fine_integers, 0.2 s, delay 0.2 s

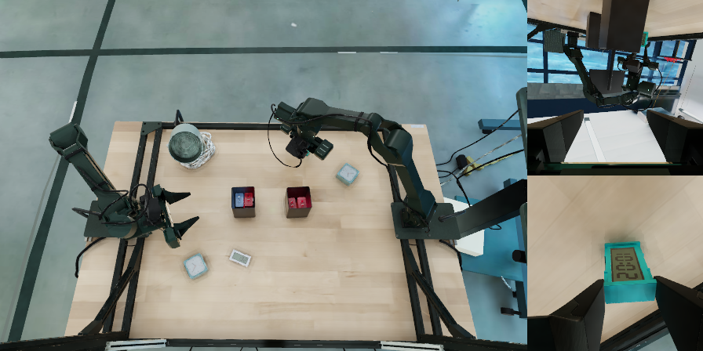R 266 -121 66, 17 -13 -98, 65 76 1, 33. L -10 243 181, 40 -92 -6, 91 40 -14, 80. Camera -302 38 1056, 41 -1 -91, 0 -100 1
26649,-12140,6594,10213,27545,-986,3294,-1023,24274,18119,8444,15025,-9845,7980

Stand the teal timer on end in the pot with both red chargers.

26698,-12069,7803,10187,27539,-982,0,-1030,24270,18136,8445,15023,-9845,7980
